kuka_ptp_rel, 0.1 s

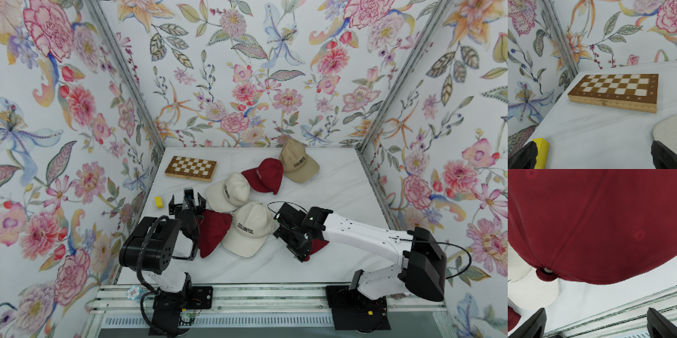R joints 56 82 58 -54 -3 99, 148 -65 101, 7 20 -98, -67 -72 -19, 84. L joints -6 94 9 78 -24 13, 348 336 124, 95 31 -10, 27 -93 -26, 94. Camera -131 59 877, 64 -1 -77, -1 -100 0

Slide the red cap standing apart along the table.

R: PTP_REL {A1 0.15, A2 0.84, A3 -1.57, A4 2.62, A5 -0.08, A6 0.16}
R: GRIP(83.5)
